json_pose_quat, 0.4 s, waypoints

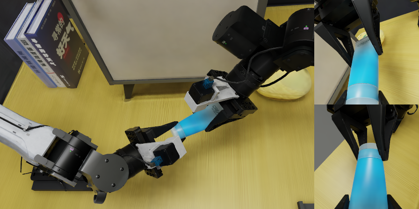R 38 -7 227, -32 66 -68, 86 50 8, 45. L 11 53 220, 61 -75 -25, -70 -37 -61, 33. Camera -225 -5 728, 51 17 -84, 4 -98 -17
{"right": {"position": [0.038, -0.007, 0.227], "rotation": [0.326, -0.442, -0.803, -0.231], "gripper": 0.045}, "left": {"position": [0.011, 0.053, 0.220], "rotation": [0.062, 0.558, -0.559, 0.611], "gripper": 0.033}}

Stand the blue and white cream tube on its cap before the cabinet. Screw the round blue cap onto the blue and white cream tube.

{"right": {"position": [0.030, -0.010, 0.221], "rotation": [0.350, -0.458, -0.794, -0.194], "gripper": 0.035}, "left": {"position": [0.010, 0.055, 0.220], "rotation": [0.039, 0.541, -0.568, 0.619], "gripper": 0.032}}
